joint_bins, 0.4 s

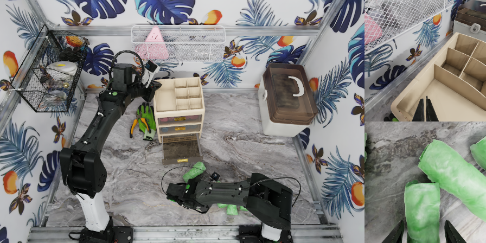R joints 70 105 61 -55 22 113, 151 -74 24, 29 -27 -92, -66 -75 1, 51. L joints -12 111 105 -23 31 19, 530 113 295, 63 -64 -44, -73 -68 -4, 5. Camera -86 26 944, 56 -1 -83, -1 -100 1

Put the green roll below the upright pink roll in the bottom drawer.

128 128 128 128 128 128 91 128 128 128 128 128 128 15
